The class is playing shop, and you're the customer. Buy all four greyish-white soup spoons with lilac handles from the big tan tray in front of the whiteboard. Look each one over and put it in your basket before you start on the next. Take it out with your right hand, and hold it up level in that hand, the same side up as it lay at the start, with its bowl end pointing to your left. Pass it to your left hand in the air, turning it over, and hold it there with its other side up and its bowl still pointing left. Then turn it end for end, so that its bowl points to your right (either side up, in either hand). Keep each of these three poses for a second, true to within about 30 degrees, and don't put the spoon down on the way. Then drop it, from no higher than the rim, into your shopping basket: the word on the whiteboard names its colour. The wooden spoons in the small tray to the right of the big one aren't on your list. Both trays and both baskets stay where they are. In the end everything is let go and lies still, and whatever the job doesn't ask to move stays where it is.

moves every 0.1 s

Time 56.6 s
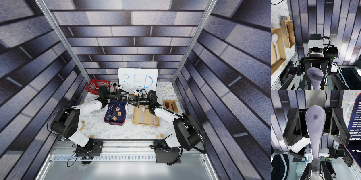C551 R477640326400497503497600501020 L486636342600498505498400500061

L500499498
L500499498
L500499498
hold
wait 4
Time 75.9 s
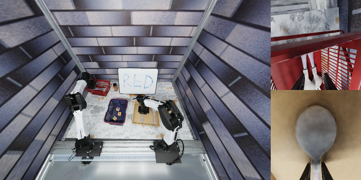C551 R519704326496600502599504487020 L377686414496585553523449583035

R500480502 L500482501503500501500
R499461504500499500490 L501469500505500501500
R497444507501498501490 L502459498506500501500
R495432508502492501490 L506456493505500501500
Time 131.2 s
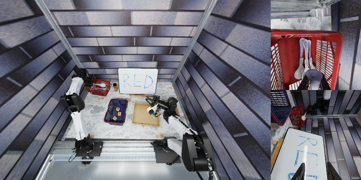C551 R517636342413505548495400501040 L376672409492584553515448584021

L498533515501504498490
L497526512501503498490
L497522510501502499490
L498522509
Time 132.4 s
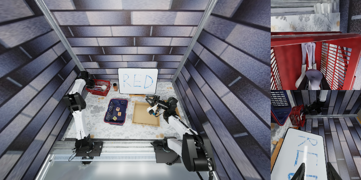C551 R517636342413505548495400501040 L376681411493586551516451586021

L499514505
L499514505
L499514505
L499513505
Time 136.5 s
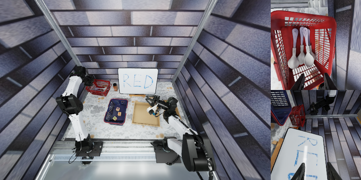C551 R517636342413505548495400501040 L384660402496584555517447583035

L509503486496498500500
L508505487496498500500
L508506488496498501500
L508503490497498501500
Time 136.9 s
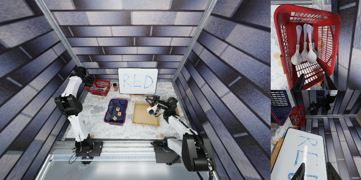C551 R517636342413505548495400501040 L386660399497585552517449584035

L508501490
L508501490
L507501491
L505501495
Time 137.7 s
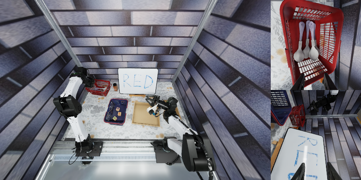C551 R517636342413505548495400501040 L388660396496586551516450585035

L501502499
L501502499
L501501499
hold
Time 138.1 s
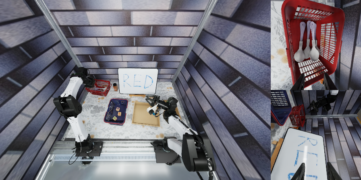C551 R517636342413505548495400501040 L388661396495586551516450585035

hold
hold
hold
hold
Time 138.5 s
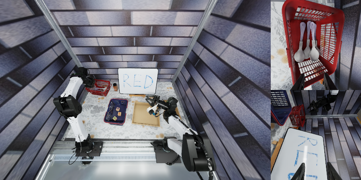C551 R517636342413505548495400501040 L388660396495586551516450585035

hold
hold
hold
hold
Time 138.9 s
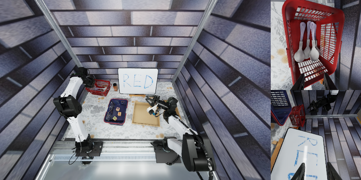C551 R517636342413505548495400501040 L388660396495586551516450585035

hold
hold
hold
hold
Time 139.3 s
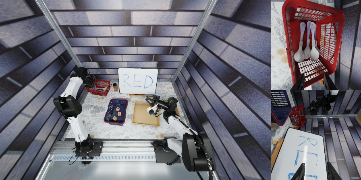C551 R517636342413505548495400501040 L388660396495586551516450585035

done
